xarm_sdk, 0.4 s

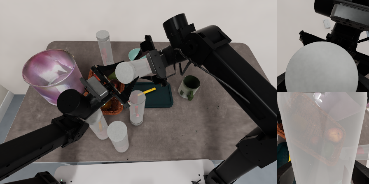R 362 -23 296, 22 69 -69, 75 33 57, 62. L 313 16 338, 59 -76 25, -71 -65 -28, 64. Camera 12 8 700, 53 -4 -85, -5 -100 2
right.set_servo_cartesian([361.7, -23.1, 296.4, 140.5, -26.5, 133.7])
right.set_gripper_position(601)
left.set_servo_cartesian([312.5, 15.8, 337.7, -48.1, -67.8, 178.2])
left.set_gripper_position(617)

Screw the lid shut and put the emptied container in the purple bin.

right.set_servo_cartesian([361.7, -23.1, 296.5, 140.6, -26.6, 133.6])
right.set_gripper_position(198)
left.set_servo_cartesian([312.5, 15.3, 338.2, -48.0, -67.8, 178.2])
left.set_gripper_position(745)
